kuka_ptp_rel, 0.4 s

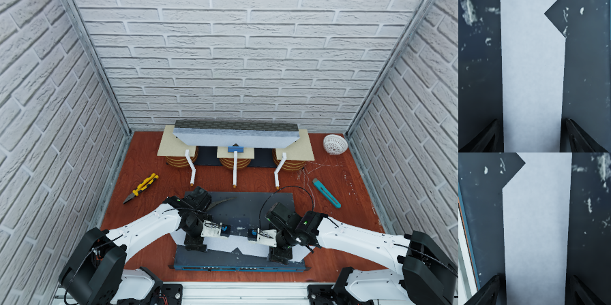R joints 52 76 41 -40 -9 -30, 135 -87 58, 3 31 -95, 99 -13 -1, 73. L joints -34 78 43 -47 17 62, 164 134 58, -5 -32 -95, -99 12 1, 72. Camera -118 64 890, 63 -1 -78, 0 -100 1

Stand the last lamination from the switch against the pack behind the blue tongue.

R: PTP_REL {A1 -0.23, A2 -0.12, A3 -0.18, A4 0.25, A5 -0.14, A6 -0.28}
R: GRIP(41.8)
L: PTP_REL {A1 0.06, A2 0.24, A3 -0.03, A4 0.27, A5 -0.14, A6 0.06}
L: GRIP(42.3)
